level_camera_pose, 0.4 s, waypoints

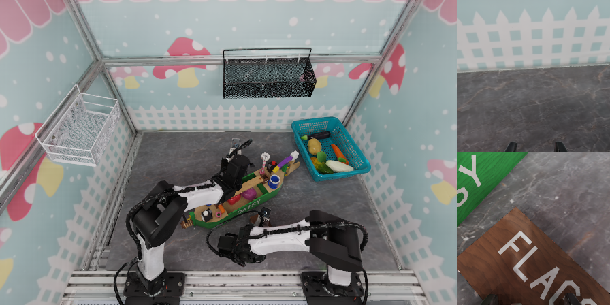R 122 834 292, 33 70 63, 90 -4 -43, 44. L 23 707 564, 4 29 96, 100 4 -5, 24. Camera 886, 0 78 63, 100 0 0
R531708323533570563590496457044 L506677391504529596600504495024

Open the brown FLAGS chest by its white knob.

R529709323530571563591499458044 L506677391504529596600504494024
